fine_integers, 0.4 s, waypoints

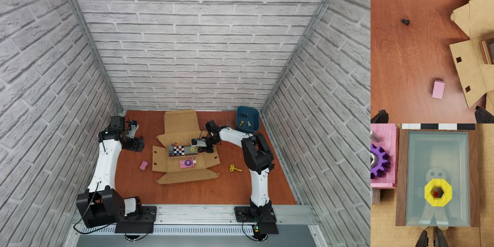R 356 -41 31, -5 52 -86, 99 10 1, 11. L 294 327 203, 41 -7 -91, -17 -99 0, 85. Camera -124 64 901, 63 -1 -78, 0 -100 1
35606,-4069,3126,-18067,-20014,-5100,1125,29423,32732,20259,30256,-2631,6599,8516

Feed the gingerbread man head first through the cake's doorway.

35918,-2906,2932,-18185,-20026,-5117,1032,29422,32734,20245,30260,-2620,6605,8494
